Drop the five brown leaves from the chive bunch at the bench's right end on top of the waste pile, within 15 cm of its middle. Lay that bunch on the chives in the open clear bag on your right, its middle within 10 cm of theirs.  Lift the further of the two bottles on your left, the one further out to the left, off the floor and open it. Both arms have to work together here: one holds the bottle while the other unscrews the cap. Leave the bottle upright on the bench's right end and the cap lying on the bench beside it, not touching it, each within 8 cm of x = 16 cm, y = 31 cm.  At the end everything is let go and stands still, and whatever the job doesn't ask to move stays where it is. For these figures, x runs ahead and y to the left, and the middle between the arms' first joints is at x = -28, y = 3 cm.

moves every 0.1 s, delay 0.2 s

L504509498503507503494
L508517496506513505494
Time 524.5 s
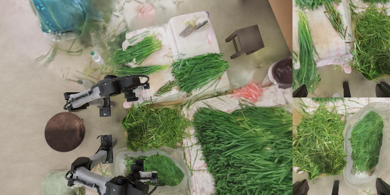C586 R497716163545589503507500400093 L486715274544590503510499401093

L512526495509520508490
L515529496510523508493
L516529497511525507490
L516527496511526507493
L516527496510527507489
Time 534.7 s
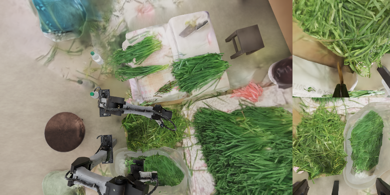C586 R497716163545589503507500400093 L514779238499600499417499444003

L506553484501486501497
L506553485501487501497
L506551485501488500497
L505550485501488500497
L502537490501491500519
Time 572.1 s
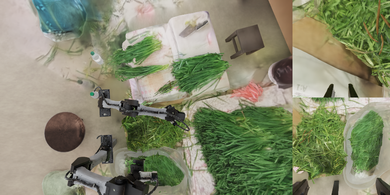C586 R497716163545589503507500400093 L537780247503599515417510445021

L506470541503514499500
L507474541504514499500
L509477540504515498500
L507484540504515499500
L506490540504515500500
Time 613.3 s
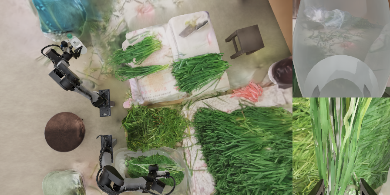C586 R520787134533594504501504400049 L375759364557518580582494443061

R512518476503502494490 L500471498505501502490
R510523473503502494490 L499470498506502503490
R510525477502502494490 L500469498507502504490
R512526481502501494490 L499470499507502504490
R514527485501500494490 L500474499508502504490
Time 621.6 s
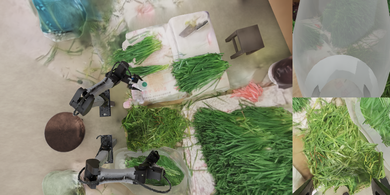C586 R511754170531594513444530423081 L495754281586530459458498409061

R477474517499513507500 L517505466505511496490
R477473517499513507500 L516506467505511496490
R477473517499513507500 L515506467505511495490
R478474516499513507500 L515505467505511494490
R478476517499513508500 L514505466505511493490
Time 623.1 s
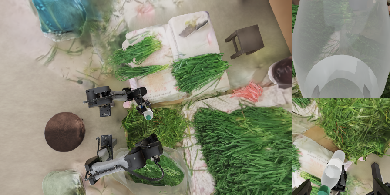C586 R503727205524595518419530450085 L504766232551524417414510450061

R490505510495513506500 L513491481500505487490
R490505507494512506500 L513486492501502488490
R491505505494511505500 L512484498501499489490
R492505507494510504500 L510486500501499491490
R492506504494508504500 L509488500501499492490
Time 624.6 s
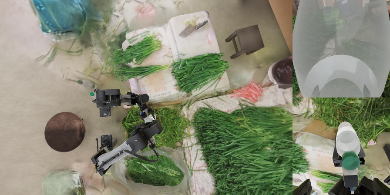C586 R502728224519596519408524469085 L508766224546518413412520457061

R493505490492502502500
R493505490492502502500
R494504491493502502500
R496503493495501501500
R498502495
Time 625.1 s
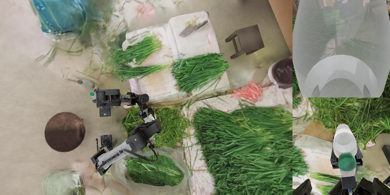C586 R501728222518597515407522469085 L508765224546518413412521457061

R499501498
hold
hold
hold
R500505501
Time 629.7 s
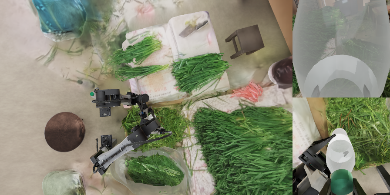C586 R501737222519597512505511401029 L508766224546519413412520457061

R497495500487438494490 L500498499
R494489499492460497490 L499497499
R493483498496479499490 L499497499
R493479498498488500490
R495485499499493501490 L498501499
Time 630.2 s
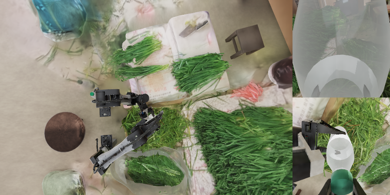C586 R501734222519598511567495425029 L508765224547518414412521457061

R496494499499496502490
R496501499499497502490 L499502500
R497502500500498502490 L499502500
R499501502 L499502500
R499501502 L499502500
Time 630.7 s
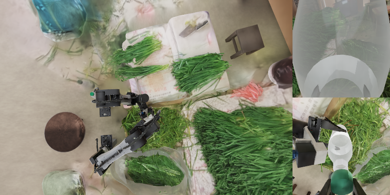C586 R500730221519598511570495428029 L508765224546518413412522458061

hold
L499502500
hold
hold
hold
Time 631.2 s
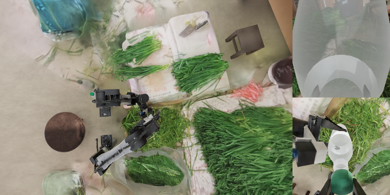C586 R500730221518598511570495429029 L508765224546518413412521458061

hold
hold
hold
L503496510500498501490
L507492521500495502490
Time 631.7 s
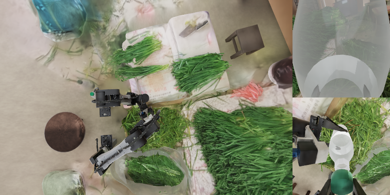C586 R499730221518598511571495429029 L508765224546518413412521458061

L511487531500494503490
L514485537500493503490
R505505510501504500490 L515485537500493503490
R508510521503508500490 L512488536500494504490
R512514532504512500490 L510491535499495505490
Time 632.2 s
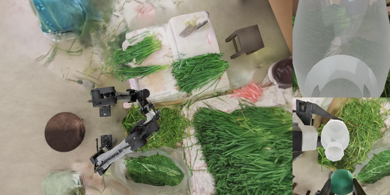C586 R499731221518598511570495429029 L512761235554520418416518449061

R514514538506514499490 L510491536499495504490
R517512540508516498490 L510492537498495504490
R518511539508518498490 L510493537498495503490
R517512539509518498490 L511495537498495503490
R516514539509518498490 L511498536497495503490
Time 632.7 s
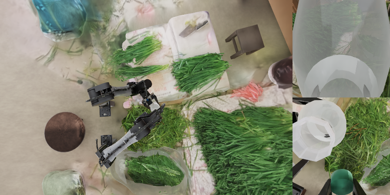C586 R503739234516598512560500420029 L517757250562523425422513439061

R515517537508518498490 L511503536496495504490
R516518537508518498490 L511508537495494505490
R516520537508517498490 L512509538495494505490
R516520536509516498490 L512507538495494503490
R516520535509516498490 L513505538494494503490
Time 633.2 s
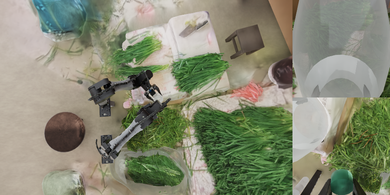C586 R508750247517597515544506411029 L522756266570523432429510430061

R516521535509516498490 L513505538494495502490
R515523536508516499490 L513504539494495502490
R515523537508515499490 L513504539493494502490
R515521537509515499490 L512504539493494502490
R514520536509515498490 L513505539492494501490
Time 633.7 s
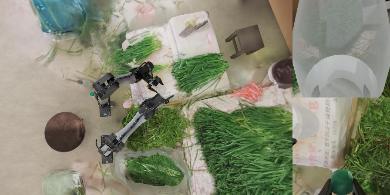C586 R512762259518597518528512405029 L527757282577523440437507422061

R515520535509515498490 L514504540493494500490
R515521536509515499490 L514503540493494499490
R515522537509515499490 L513509535494495498490
R514523536508515499490 L511516530495496498490
R513524533507513499490 L507519519497499498490
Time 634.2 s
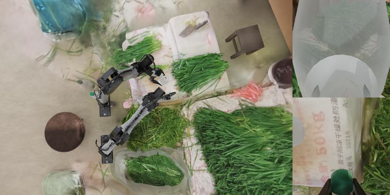C586 R516774270520596522513519403029 L532759297583520447446499416061

R513525530507512499490 L504519511
R512523523505509499490 L503510507499501498532
R511521518504507498490 L503507505500501498532
R509515515504505498490 L503507505500500499527
R508512513503503497490 L500514504498499503500
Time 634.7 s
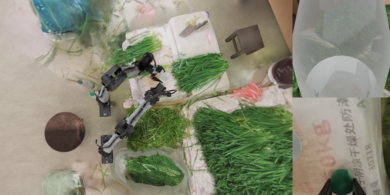C586 R519787279520595523501524403029 L533761301583516447446500416090

R506512512502502498514 L499518504496499505500
R506512511502502498513 L499519504496498506500
R505512510502501497511 L499519504496498506500
R502510506 L498518503496498505500
R502510506 L499513503497498504500
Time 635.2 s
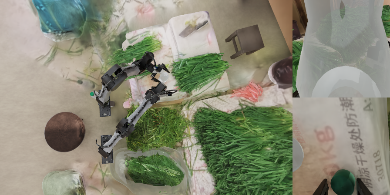C586 R521787281522594525499526403041 L534761301583515447446501416091

R502510506 L500506502
R502509506 L491500506500497502500
R502508505 L483496511501495501500
R499498502 L474492516501494501500
R496487498 L470486516503493500500
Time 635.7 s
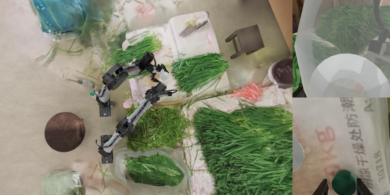C586 R521787281522594525499526403041 L532766303584517448448495415091

R492476492 L470479515504494498500
R487466488 L470478512505495498500
R488466488 L479484506504497498500
R489460489 L482487503503499498500
R489459489502501498500 L484489500502499498500
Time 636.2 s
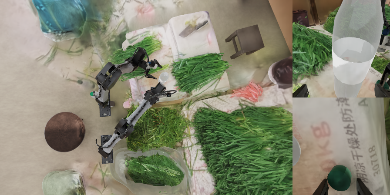C586 R518786278521595524499525403041 L520762312589520458458495409091

R488460487 L484489500
R491462490502501498500 L486486499502500497500
R493465492502501497500 L492486497503501497500
R493470492 L495487493502502497500
R492472492 L496489492502503497500
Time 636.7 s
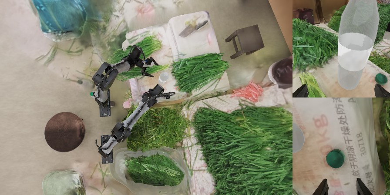C586 R515778275522594525499526403041 L516762315590521462462495408091

R494472493 L497489493502503497500
R494471494502501498500 L497489493502503497500
R494470494502501498500 L497488493502502497500
R494471494502501498500 L497489494502502497500
R495474494 L498493496502502498500
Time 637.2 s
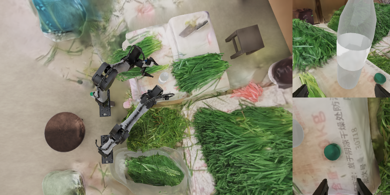C586 R513776273521595524499525403041 L516761314590520461461495408091

R495476495 L500497499
R496478496
R496479496
R496479497
R497479497
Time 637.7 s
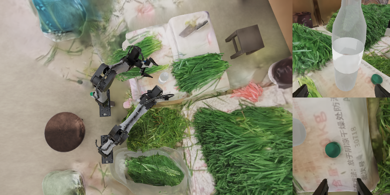C586 R513775272522594525499526403041 L515759312589519459459498409091

R497481498
R499487499 L501499501
R499495499 L501500501
hold
R501503500
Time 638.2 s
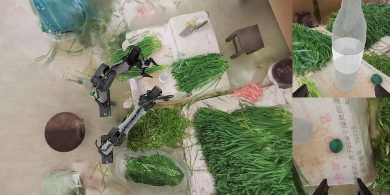C586 R512769272523594526499527404041 L515759312589519459459498409091

R501502500
R502502500
R502502500
R502502500
R502502500
R502502500
R501502501
R501502501
R501502501
R501502501
R501502501
R501502501
R501502501
hold
R501502501
R500502501
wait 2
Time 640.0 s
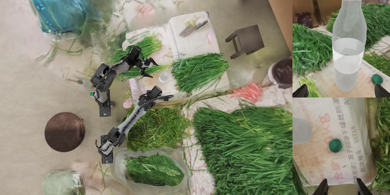C586 R512769272523594526499527404041 L515759313589519459459498409091

hold
hold
hold
hold
hold
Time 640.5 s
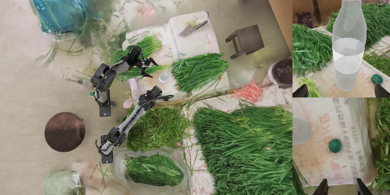C586 R512769272523594526499527404041 L515759313589519459459498409091

hold
hold
hold
hold
hold
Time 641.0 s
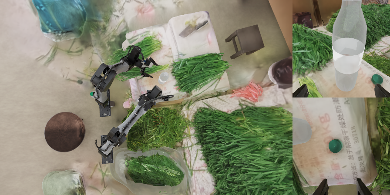C586 R512769272523594526499527404041 L515759313589519459459498409091

done
